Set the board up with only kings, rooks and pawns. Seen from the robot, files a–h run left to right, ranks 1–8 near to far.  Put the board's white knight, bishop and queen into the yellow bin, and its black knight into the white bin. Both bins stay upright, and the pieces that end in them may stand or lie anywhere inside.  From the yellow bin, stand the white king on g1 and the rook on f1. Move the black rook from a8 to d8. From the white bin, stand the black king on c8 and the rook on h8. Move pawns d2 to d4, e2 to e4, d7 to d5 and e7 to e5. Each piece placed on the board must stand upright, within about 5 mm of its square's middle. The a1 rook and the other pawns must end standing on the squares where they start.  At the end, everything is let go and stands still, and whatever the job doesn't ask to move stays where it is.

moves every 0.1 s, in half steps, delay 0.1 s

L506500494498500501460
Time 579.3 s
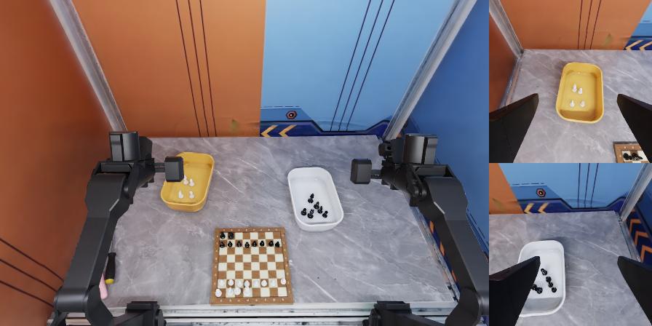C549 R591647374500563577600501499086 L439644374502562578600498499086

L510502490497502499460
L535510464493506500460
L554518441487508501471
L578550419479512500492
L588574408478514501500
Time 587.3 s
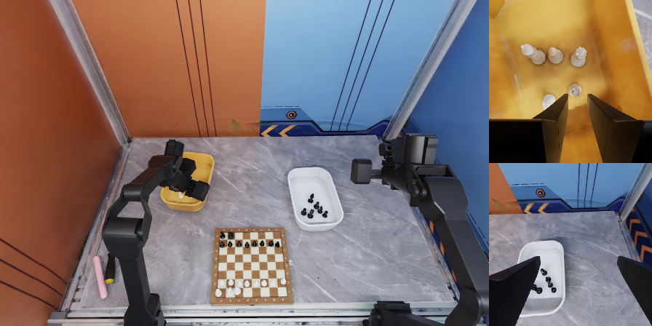C549 R591647374500563577600501499086 L451707394515594531592498461020

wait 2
L499506503
L500510504
L501516509501498502500
L502522512
L501520509
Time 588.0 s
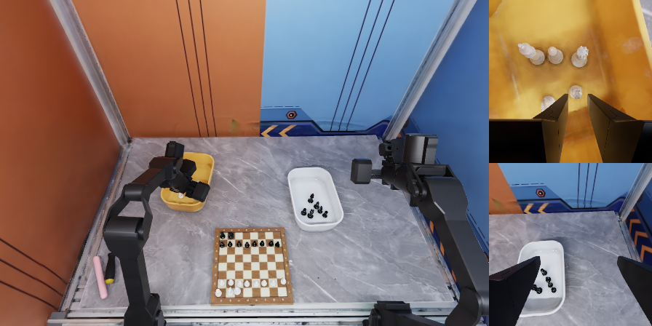C549 R591647374500563577600501499086 L451710395514594531592499462020

L502518503
L500510500
L500506500
L501500502500500500486
L500500500500500500486
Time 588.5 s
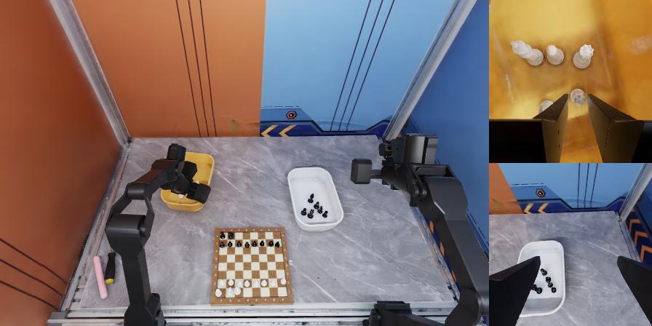C549 R591647374500563577600501499086 L451713396514594531592499462016

hold
hold
L501488502
L500474500
L502436496
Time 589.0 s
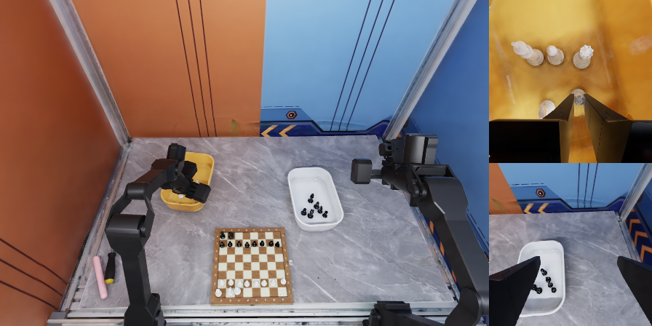C549 R591647374500563577600501499086 L451712396514594531593499462008

L507410489
L528414465
L546436439
L567474411
L577492394
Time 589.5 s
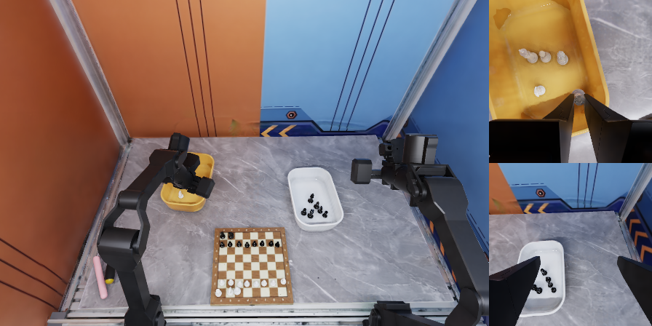C549 R591647374500563577600501499086 L458694387514594532592499462008

L585504387
L583502388497500499500
L583502388
L584502390
L583502388
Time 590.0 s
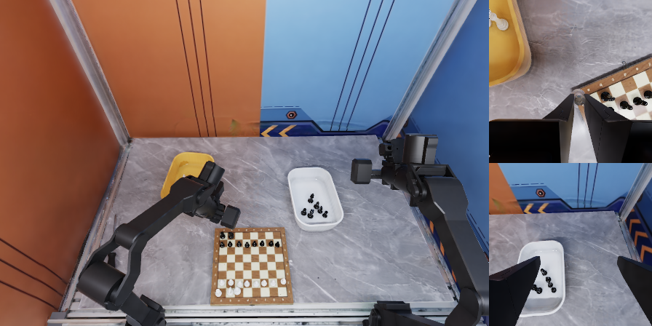C549 R591647374500563577600501499086 L479694359514594530592499461008

L584500390
L583500388
L583500388
L583504388500502500500
L584504390
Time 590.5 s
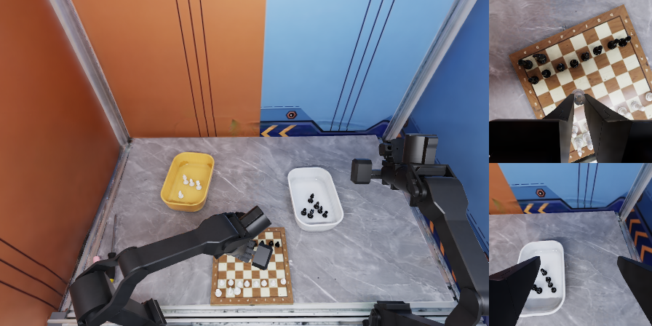C549 R591647374500563577600501499086 L500694331513594531592499461008

L575532402
L566556414
L539554448
L521534472
L508516493
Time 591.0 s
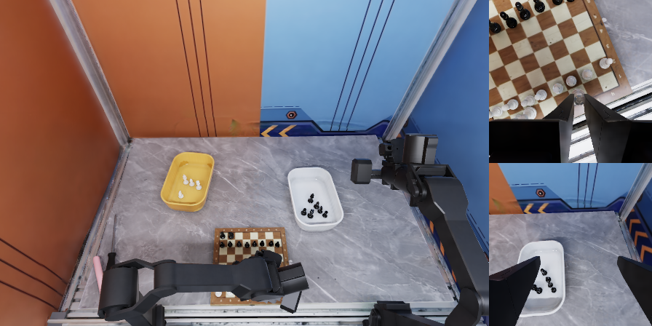C549 R591647374500563577600501499086 L516704311513594531592500461008

L503506498
hold
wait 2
L500504500
L498510501
L497518499
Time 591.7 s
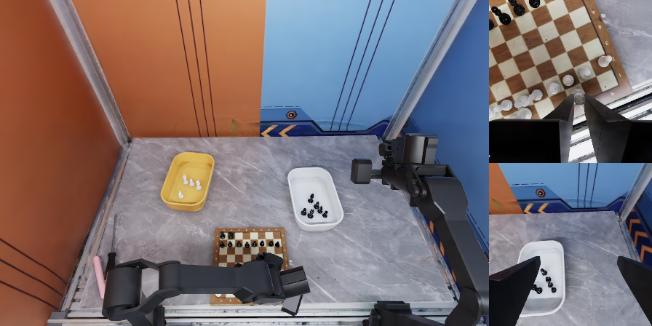C549 R591647374500563577600501499086 L516705310513594531592500461008

L497524499
L497524499
L500518500
L502510499
L500506500
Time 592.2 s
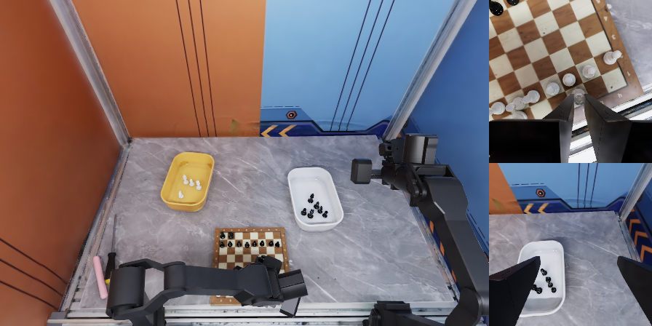C549 R591647374500563577600501499086 L516710310513594531592500461008

L500502500499500498513
L500500500499500498513
L497484499498500501509
L497466499
L491462501497512499500
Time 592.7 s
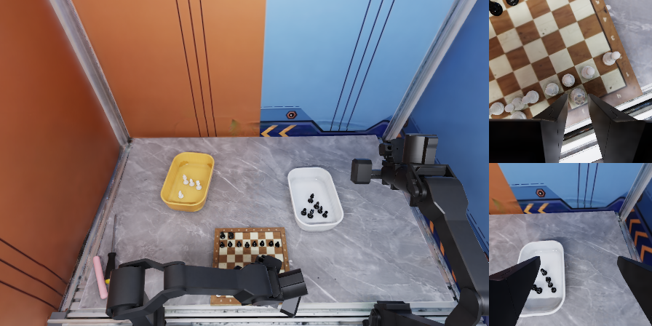C549 R591647374500563577600501499086 L516708310513594531592500461021

L479470500494522501500
L450486501489552509500
L426498499484574512500
L418502498484584516500
L423500498484580516500
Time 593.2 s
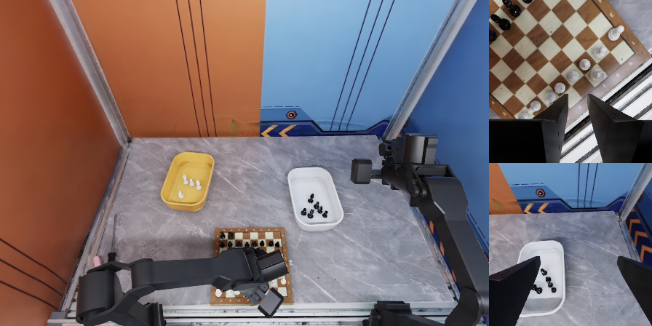C549 R591647374500563577600501499086 L505704310516597516571500429020

L447500500491554512500
L469500499495530507500
L490500499499510503500
hold
hold
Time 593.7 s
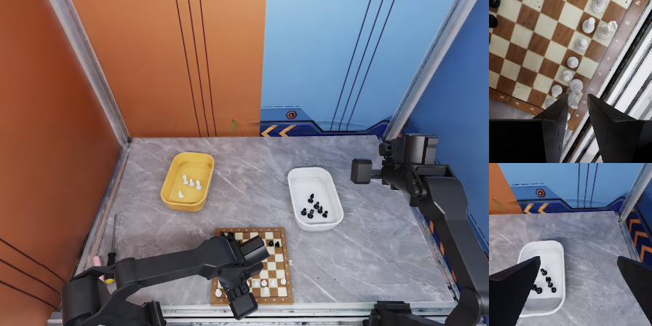C549 R591647374500563577600501499086 L496704310512599505543499410020

hold
L501506502
L500510500
L502518499
L504524500
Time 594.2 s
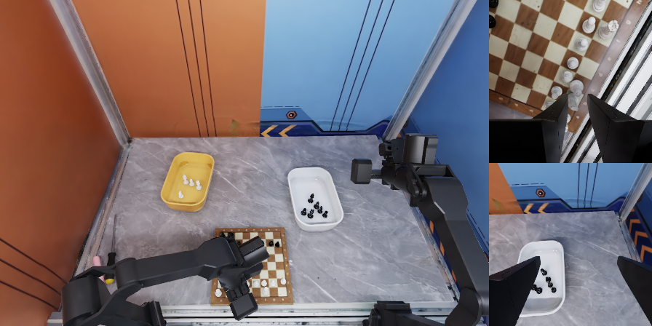C549 R591647374500563577600501499086 L496705310513599505543499410020

L502524499
L502518499
L500510500
L500506500
L500502500500500500486
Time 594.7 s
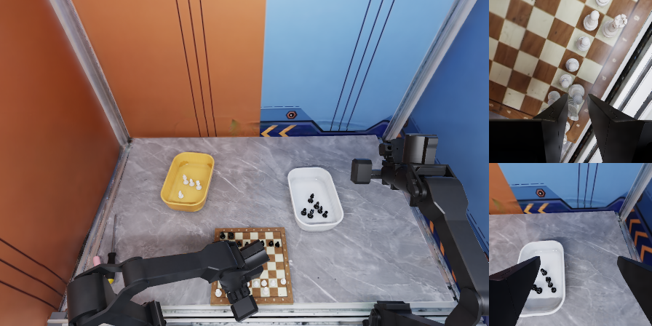C549 R591647374500563577600501499086 L496709310512599505543499410020

L502500499500500500486
hold
hold
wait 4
L500486500
L498470501
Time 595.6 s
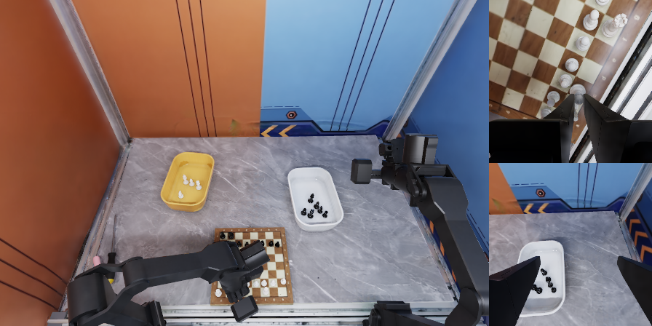C549 R591647374500563577600501499086 L496709310512599505543499410008

L501462502
L501462502
L500476500
L498492501
hold
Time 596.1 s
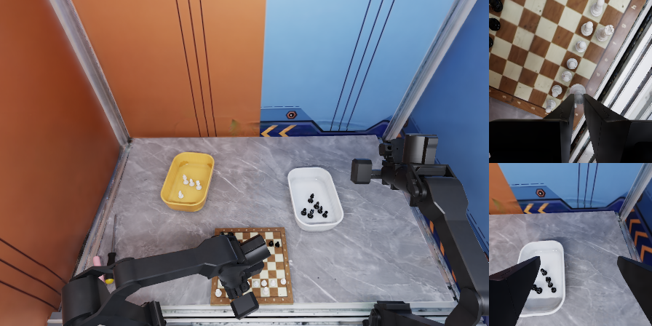C549 R591647374500563577600501499086 L496702310512599505543499410008

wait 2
L498482501
L499462503
L488452523502490499500
L472452544500482500500
L454470581500470500500
